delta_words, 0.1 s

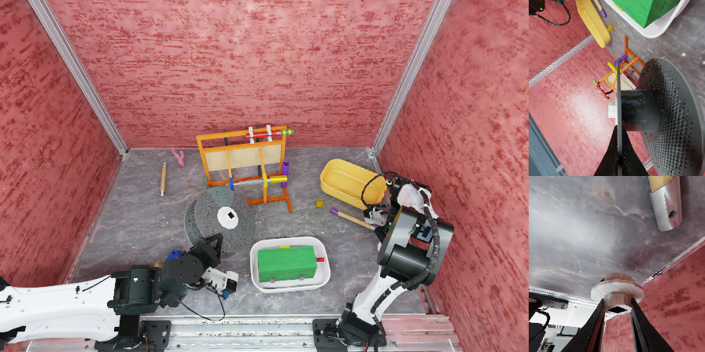R 406 806 364, 12 97 -23, 88 1 48, 32. L -119 644 314, 41 33 85, -63 78 -1, 3. Camera 883, 0 77 63, 100 0 0

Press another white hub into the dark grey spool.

R up 14 away 1 tipaway 1 close 13 L right 0 tipaway 0 close 3
